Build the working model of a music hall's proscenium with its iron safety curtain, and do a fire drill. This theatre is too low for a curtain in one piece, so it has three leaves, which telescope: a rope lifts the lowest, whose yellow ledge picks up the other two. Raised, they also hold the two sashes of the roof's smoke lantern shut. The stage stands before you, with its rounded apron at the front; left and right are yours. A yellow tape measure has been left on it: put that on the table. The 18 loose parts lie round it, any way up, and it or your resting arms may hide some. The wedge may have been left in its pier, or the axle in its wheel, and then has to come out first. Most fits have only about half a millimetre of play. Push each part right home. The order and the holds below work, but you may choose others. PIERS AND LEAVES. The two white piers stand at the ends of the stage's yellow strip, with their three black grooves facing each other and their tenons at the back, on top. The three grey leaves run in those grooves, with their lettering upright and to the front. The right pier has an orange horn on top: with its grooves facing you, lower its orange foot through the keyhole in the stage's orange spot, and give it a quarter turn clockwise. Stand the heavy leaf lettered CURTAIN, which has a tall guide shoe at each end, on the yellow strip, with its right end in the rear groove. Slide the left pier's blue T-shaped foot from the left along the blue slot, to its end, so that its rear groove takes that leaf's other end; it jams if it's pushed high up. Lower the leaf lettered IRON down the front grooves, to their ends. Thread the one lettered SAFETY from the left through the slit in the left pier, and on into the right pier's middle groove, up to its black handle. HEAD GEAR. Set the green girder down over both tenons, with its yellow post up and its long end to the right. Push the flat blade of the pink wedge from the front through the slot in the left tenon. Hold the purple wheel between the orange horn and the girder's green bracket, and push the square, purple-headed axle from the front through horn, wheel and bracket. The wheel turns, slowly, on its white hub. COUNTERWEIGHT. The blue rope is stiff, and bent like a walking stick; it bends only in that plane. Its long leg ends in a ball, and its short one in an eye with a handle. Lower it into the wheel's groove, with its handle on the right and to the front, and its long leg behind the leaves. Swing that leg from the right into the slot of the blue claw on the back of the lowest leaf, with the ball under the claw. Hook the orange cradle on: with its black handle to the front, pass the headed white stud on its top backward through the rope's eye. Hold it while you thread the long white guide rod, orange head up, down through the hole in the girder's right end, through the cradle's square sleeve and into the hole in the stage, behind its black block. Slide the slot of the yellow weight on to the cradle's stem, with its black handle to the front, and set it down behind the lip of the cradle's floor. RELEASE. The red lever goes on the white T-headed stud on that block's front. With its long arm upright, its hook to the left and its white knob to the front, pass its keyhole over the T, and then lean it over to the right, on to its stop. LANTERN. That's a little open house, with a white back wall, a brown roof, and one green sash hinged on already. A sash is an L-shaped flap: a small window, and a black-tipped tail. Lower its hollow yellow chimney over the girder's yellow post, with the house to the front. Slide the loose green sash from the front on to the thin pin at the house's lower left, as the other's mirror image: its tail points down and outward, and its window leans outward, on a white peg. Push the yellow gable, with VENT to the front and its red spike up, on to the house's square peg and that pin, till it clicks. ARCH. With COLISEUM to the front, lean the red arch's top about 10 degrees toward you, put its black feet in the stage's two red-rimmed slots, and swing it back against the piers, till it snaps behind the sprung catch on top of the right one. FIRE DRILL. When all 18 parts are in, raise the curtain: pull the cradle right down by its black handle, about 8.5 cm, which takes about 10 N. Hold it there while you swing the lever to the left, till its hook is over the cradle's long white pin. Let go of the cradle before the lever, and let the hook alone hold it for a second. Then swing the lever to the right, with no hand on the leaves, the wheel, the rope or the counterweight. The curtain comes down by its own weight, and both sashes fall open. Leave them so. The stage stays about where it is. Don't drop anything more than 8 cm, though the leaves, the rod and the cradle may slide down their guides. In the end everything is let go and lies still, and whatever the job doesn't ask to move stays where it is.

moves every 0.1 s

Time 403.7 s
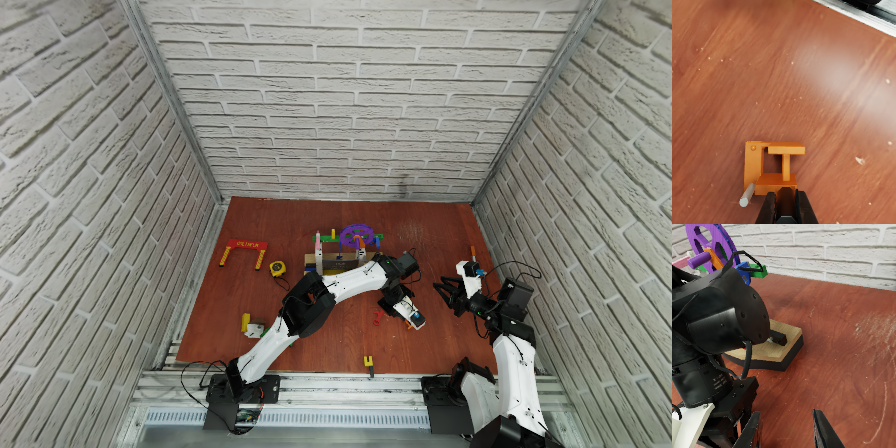C552 R578681340438534570578517560033 L560716325543584467419520444013

R493509470469498516500 L520419520507499465490
R494505473470498517500 L510411522509498460490
R495501475471499517500 L502410523510498459490
R494499478474499517500 L494429517508498468490
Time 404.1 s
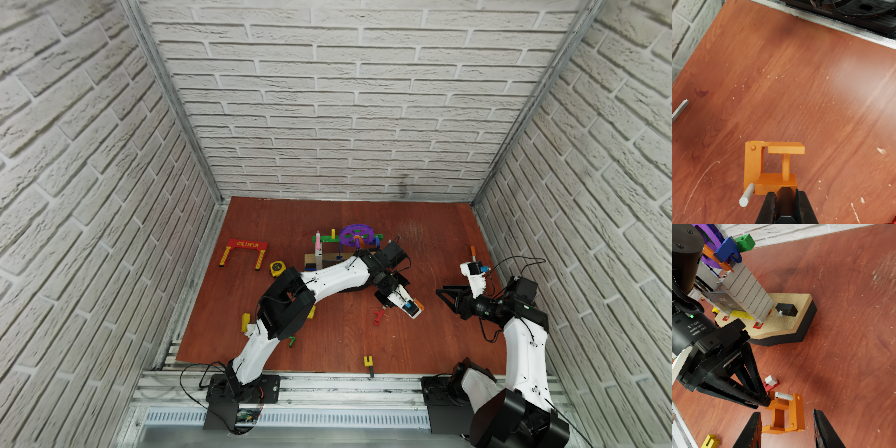C552 R580684334433546558574547547034 L559700331566570474431544443013

R494498481477500517500 L490447511506499476490
R494498483479500516500 L492462506504500483490
R494497486480501516500 L493469503503500487490
R494497489481501516500 L499469503503501489490
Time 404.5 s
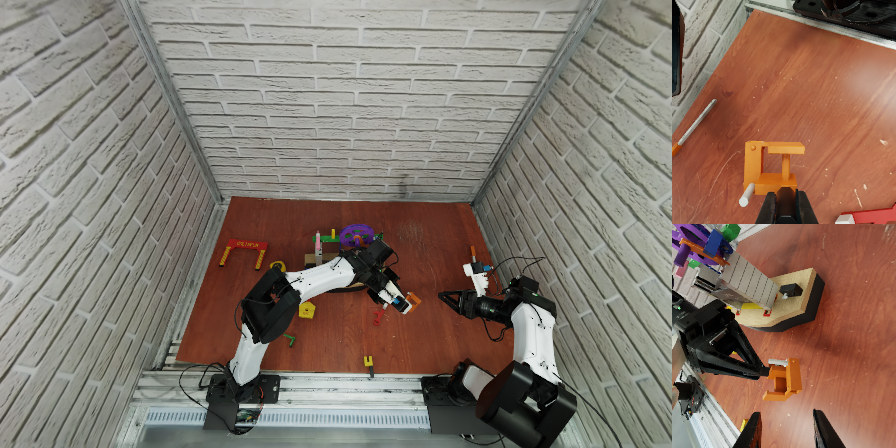C552 R580685331428549550568565534034 L555697332573564477437552442013

R495497490482501515500 L502468503503501490490
R498499497484503514500 L504467503503501490490
R501500503486505512500 L503468503503501491490
R493502508491504509500 L503469503503501491490
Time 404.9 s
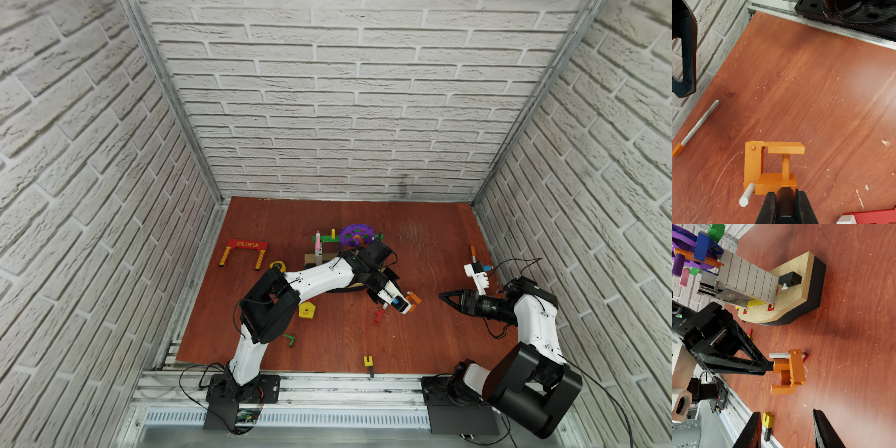C552 R581686331425548545561576521034 L555696332574563477437553443013

R485503511496502507500 L502469502503501492490
R478505508498499505500 L502473502503501493490
R474506501498497505500 L502481501502501495490
R482503500499499505500 L503492501
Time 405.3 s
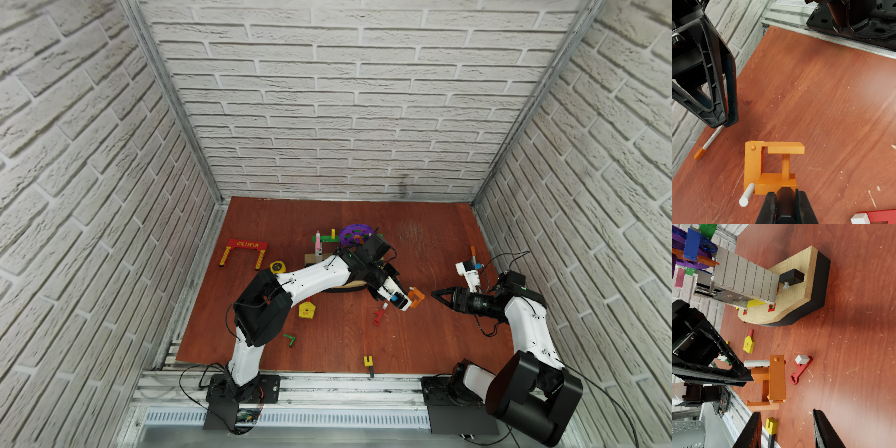C552 R576688333424548543560577521034 L555689332578558478441558444013

R490500500499500505500 L502499502
R494499500499500504500 L502500502
R494498499499500504500 L502500503
R493498497498499504500 L501501502
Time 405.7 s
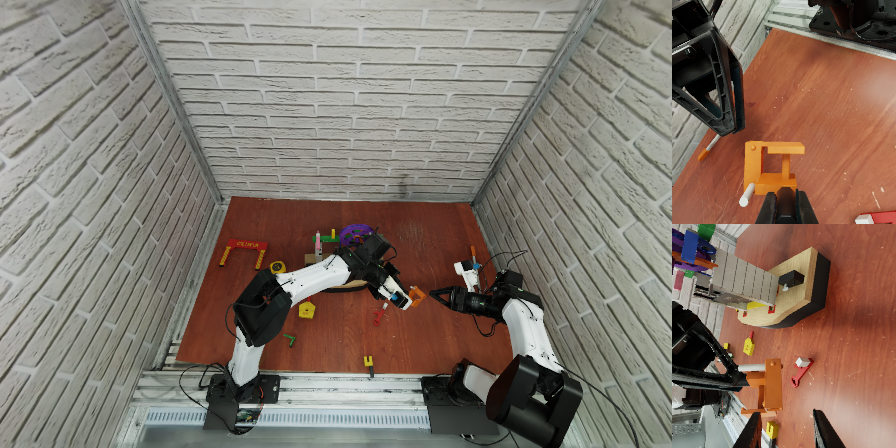C552 R575689334424548544560577520034 L556688333579557478441559445013

R493498496498499504500 L501503501
R494498496499499504500 L500506500
R495498496499499504500 L500506500
R496498497499499503500 L500506500
